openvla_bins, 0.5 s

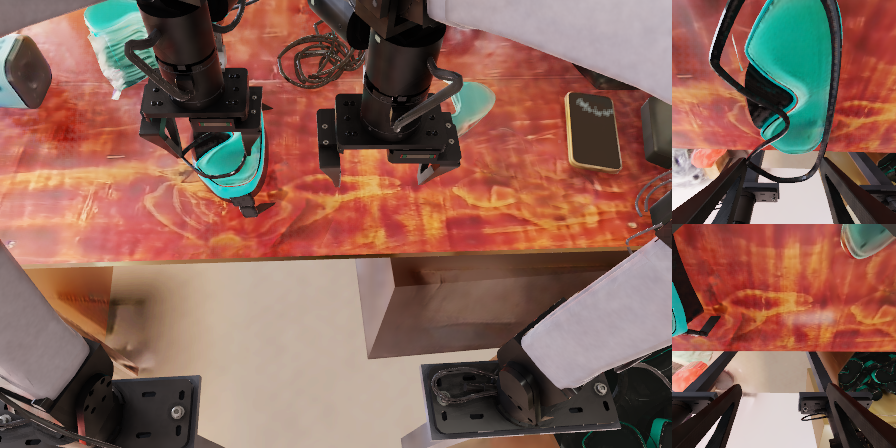R 49 -56 525, -4 50 86, 100 -2 5, 92. L -147 -94 564, -4 51 86, 100 -3 7, 79. Camera 558, 3 -49 -87

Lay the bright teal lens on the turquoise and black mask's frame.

128 128 128 128 128 128 255 129 132 132 128 130 130 206
